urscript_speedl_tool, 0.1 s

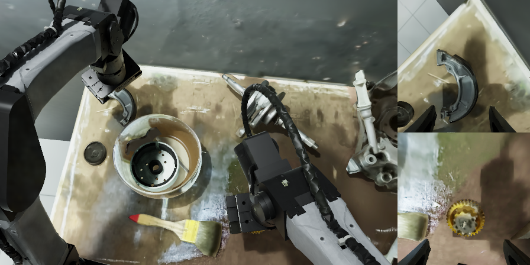R 116 630 72, 0 100 1, 99 0 12, 88. L -187 626 351, -15 98 15, 73 0 69, 63. Camera 700, 0 93 36, 100 0 0

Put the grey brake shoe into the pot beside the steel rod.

speedl(in_tool([-0.004, 0.001, -0.002, 0.00, 0.00, 0.00]), a=5) # right
rq_move(13) # right
speedl(in_tool([0.000, 0.000, 0.000, 0.00, 0.00, 0.00]), a=5) # left
rq_move(84) # left
